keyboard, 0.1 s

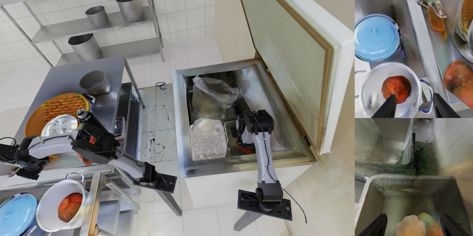R 271 1056 670, 12 58 80, 97 -22 2, 73. L -720 683 290, -59 81 7, 15 2 99, 50. Camera 1243, -11 80 59, 99 14 0

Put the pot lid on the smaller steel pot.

R> a1 r9 w2 x1 L> a4 r2 w10 e1 j1
